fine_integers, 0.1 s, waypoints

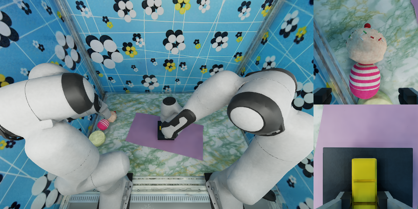R 328 6 89, 0 0 -100, 100 0 0, 28. L 398 466 139, 0 0 -100, -47 -88 0, 78. Camera -114 66 881, 63 1 -77, 0 -100 -1
32797,559,8933,22233,22157,6,2754,39771,46553,13886,-30433,7625,12,7800

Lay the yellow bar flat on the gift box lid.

32744,629,8969,22257,22166,-98,5439,39868,46625,13896,-30448,7658,31,7772
